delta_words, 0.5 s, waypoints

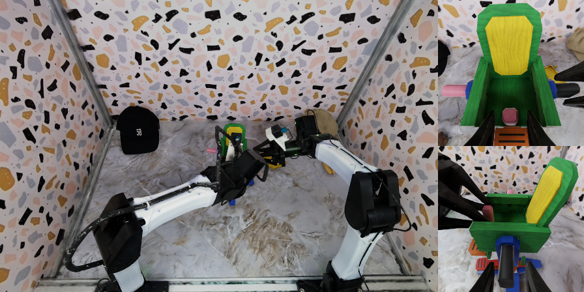R 151 650 528, -96 27 3, 2 -1 100, 33. L 64 636 487, 4 51 86, 100 -1 -4, 35. Camera 867, 2 76 65, 100 -3 0

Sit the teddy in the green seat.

R right 25 up 48 near 14 tipaway 0 open 1 L left 33 up 23 near 46 tipnear 7 cw 2 tipleft 6 open 1
